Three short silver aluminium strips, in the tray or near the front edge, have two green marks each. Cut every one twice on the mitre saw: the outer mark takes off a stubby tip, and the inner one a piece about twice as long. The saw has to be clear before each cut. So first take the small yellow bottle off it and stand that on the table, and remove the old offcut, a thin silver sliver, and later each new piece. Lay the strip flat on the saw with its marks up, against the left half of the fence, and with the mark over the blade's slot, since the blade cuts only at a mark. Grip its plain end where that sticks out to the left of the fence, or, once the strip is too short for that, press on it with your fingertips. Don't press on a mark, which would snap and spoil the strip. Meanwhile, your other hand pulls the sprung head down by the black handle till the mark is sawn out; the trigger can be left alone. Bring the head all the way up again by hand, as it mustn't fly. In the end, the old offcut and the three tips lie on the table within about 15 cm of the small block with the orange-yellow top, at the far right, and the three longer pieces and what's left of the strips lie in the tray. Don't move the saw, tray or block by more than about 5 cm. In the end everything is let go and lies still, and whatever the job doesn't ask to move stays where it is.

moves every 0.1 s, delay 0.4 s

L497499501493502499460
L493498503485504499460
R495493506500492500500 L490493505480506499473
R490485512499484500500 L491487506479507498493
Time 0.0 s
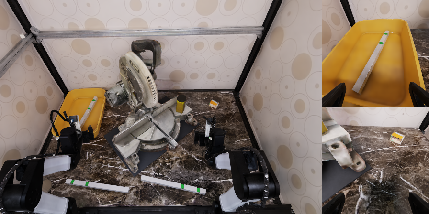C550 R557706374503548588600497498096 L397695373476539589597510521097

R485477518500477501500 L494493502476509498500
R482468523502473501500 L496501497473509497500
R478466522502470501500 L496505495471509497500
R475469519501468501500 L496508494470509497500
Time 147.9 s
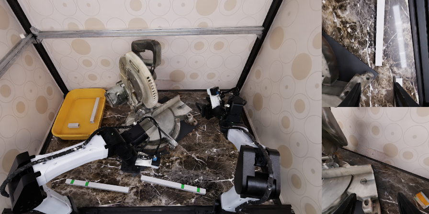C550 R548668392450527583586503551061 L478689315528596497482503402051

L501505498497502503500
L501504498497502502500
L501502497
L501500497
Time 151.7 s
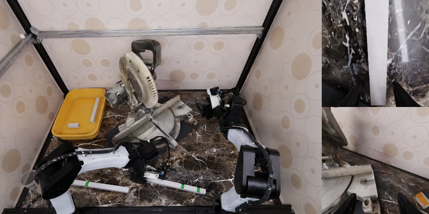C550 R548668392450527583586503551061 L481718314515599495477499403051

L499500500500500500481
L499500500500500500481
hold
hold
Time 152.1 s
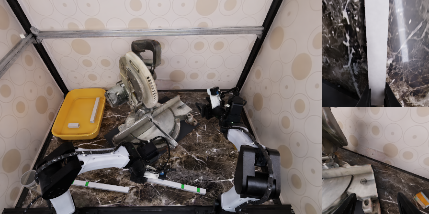C550 R548668392450527583586503551061 L481719314515599496478499403020

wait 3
L498483500
L498465500
L498444500
L501426502501499498490
L495426508502492496490
L485434510501486497490
L472456512499480499490
L468471515499476500490
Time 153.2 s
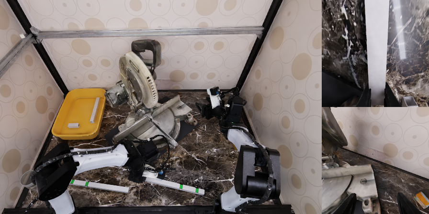C550 R548668392450527583586503551061 L479712313512599495478497403020

L470479517500475499490
L471482518501475498490
L471485518501475498490
L472485518501475497490
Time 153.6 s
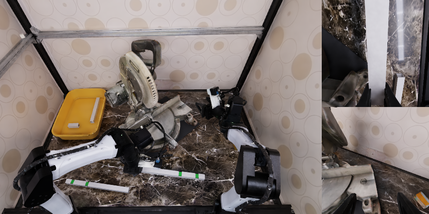C550 R548668392450527583586503551061 L475696317514599498491499400020

L473486519502475497490
L473485519502474497490
L473485519502474497490
L473485519502474497490
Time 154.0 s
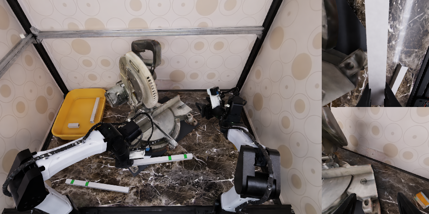C550 R548668392450527583586503551061 L465693323512599501517498401020

L473488520503476497490
L475490519503479498490
L479491517503483498490
L486494516504489498490
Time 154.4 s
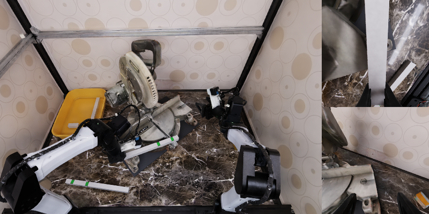C550 R548668392450527583586503551061 L455691329512599504542498409020

L491497514504494497490
L495498513504497497490
L497498514505498497490
L500497515505499497490
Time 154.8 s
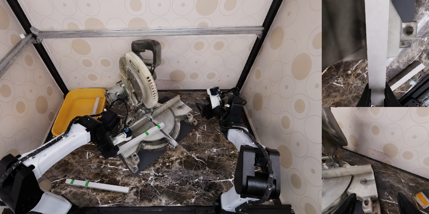C550 R548668392450527583586503551061 L447691334510599506560498420020

L500498514504500497490
L500499514504500497490
L499501515504500497490
L501500512504501497490
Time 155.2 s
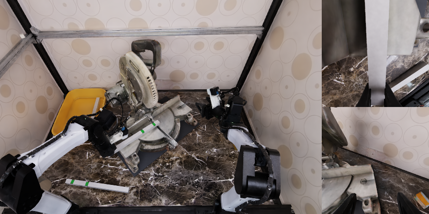C550 R548668392450527583586503551061 L444693336509599506565498424020

L503498510503501497490
L505497508503501498490
L505496508503501498490
L504496508503501498490
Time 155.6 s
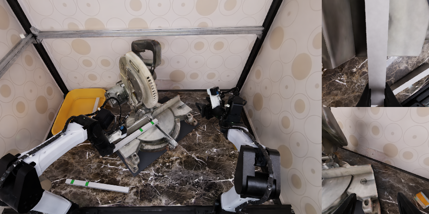C550 R548668392450527583586503551061 L442694338510599507565499424020

L504496507503501498490
L504496507502501498490
L504496506
L503496505
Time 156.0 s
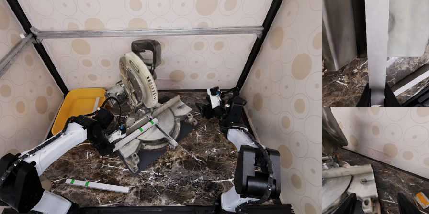C550 R548668392450527583586503551061 L442694338510599507565499424020

L503495504
L502495503
L502496502
L501498501
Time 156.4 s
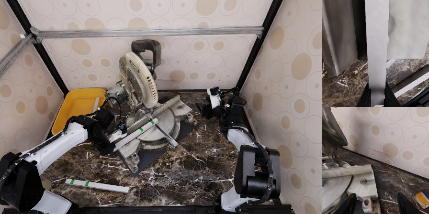C550 R548668392450527583586503551061 L442694339510599508565500424020

hold
hold
hold
R492487500502500501500
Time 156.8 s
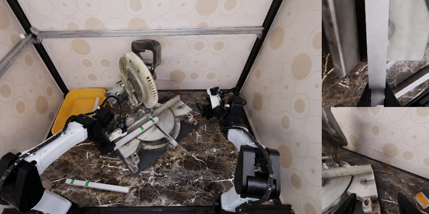C550 R548668392450527583586503551061 L443693340511599509564500424020

R484475500503499502500
R478462501505498503500
R480462501505498503500
R480460500505498504500
R480462499504499505500
R475460499503498505500
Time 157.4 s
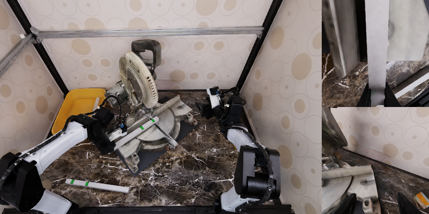C550 R546667392450526583586503551061 L443693340511599509565500424020

R480467499503498504500
R481464499503499504500
R480464498503499505500
R475459498503498505500
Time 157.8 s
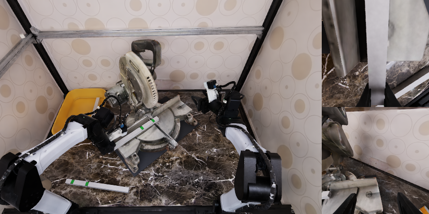C550 R540656393447519583584501554061 L443693340511599509565500424020

R481465498503498505500
R482464498503499505500
R481464498503499505500
R475458498503498505500
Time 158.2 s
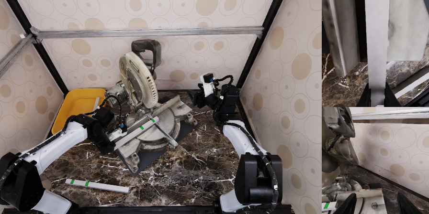C550 R534646393444514582583502556061 L443693340511599509565500424020

R481466498503498504500
R482468499502499504500
R482471500501499504500
R476465500502498505500
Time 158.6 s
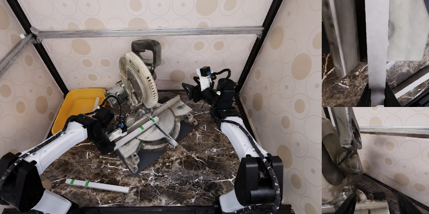C550 R527635393441508581581502559061 L443693340511599509565500424020

R481474501501499504500
R481479504500499504500
R480482507498499504500
R475475508499498504500
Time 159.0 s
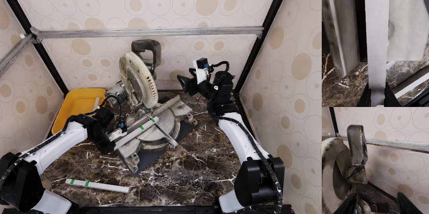C550 R521623392439500579579500561061 L443693340511599509564500424020

R480481506499499504500
R479483510499499504500
R475487517498500503500
R470486522498499503500
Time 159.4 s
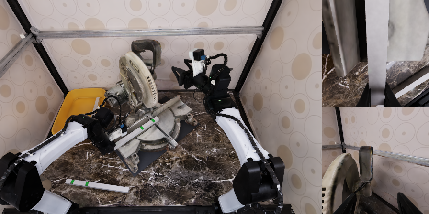C550 R515612392437494577577500563061 L443693340511599509564500424020

R467494528497500502500
R468503533496501502500
R471508535495501501500
R471514537494501501500
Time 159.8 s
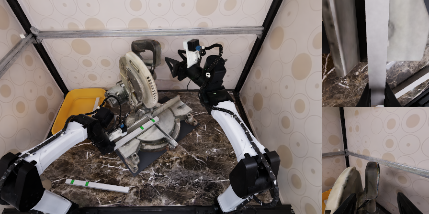C550 R508602394435488575576499565061 L443693340511599509564500424020

R473514535495501500500
R476512530495502500500
R483512520495501500500
R485512516496501500500
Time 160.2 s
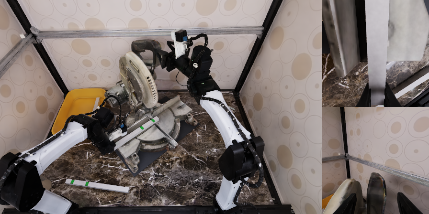C550 R498599403434486574575499566061 L443693340511599509564500424020

R486511515496501500500
R485510517496501500500
R486513513496501500500
R490515509495501499500
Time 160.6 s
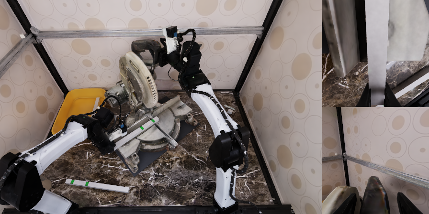C550 R492601411435487575575500566061 L443693340511599509564499424020

R493515506495500499500
R494513506496500500500
R494512506496500500500
R494511506496500500500 L499502503
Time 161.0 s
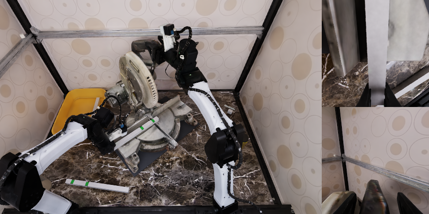C550 R490600414435486575576500565061 L443693340511599509564500424020

R494510505497500500500 L498503505
R495508503 L497505506
R498503501 L497506506499499501490
R500500500 L497508506
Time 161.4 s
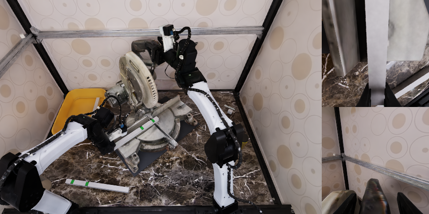C550 R489601414435487575576501565061 L443693340511599509565500424020

R501500500500500500494 L498510505497499502490
R500500500500500500494 L498511506496499503490
R500500500500500500488 L499510504497499503490
R500500500500500500488 L499506504498499502490
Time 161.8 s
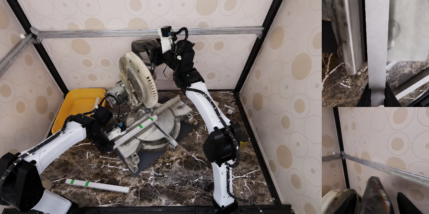C550 R488604415435489575576502565061 L442693341512599510566500424020

R500500500500500500488 L499503504
R500500500500500500488 L499503503
R500500500500500500488 L499503503
R501500500500501500488 L499503503
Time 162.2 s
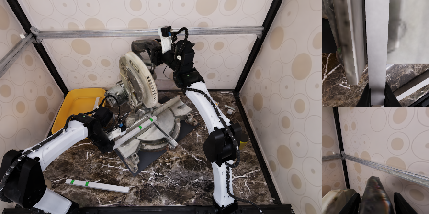C550 R488604415435489575576502565049 L441695342511599509566499425020

R502500500500501500488 L499503503
R502500501500501500494 L499502502
R502500501500501500494 L498502500
R501500500500501500494 L497502499
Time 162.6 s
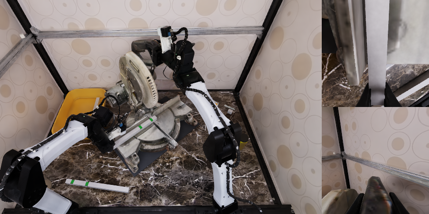C550 R487604415435489575575502566037 L441695342511599509566499425020

R501500500500501500504 L497502498
L497502498
L498502498
L498502498
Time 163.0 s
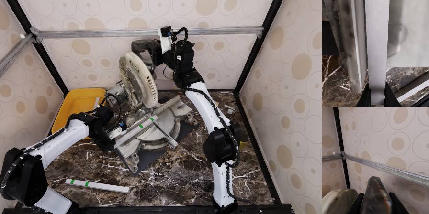C550 R487604415435489575575502566037 L442695343511599508566499425020

L498502498
L498502498
L498501498
L498501498
L498501498
L498501499
L498501500
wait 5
R511489496501501500500
R520478491503503501500
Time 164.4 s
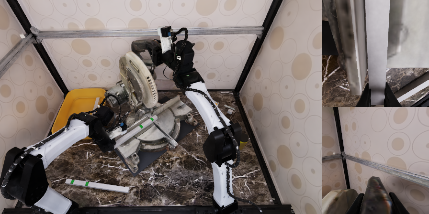C550 R487604415435489575575502566037 L442696343511599508566499425020

R529466486505504501500
R535456480506505502500
R536462478505504501500
R537468477504504500500
R538476475503503500500
R537483476502502499500
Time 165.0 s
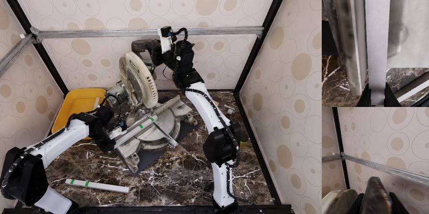C550 R488604415436489576576503565037 L442696343511599508566499425020

R538491476500501498500
R537499476498501497500
R538504475497501496500
R538507474496501496500
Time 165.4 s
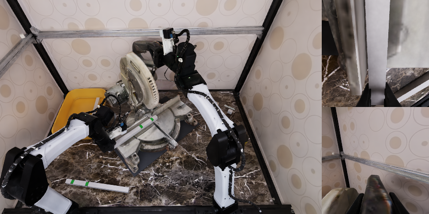C550 R490604412437489577577504564037 L442696343511599508566499425020

R500500500500500500500
R500500500
R499497505
R502498504
